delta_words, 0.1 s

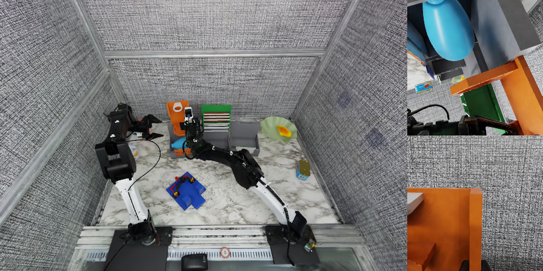R -88 601 695, -12 -24 96, 99 -2 11, 7. L -241 650 621, 76 54 36, -17 -37 91, 75. Camera 856, -1 75 66, 100 2 0

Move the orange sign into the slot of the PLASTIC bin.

R left 1 up 1 tipaway 0 open 19 L left 11 down 10 away 8 tipaway 4 tipleft 10 open 18
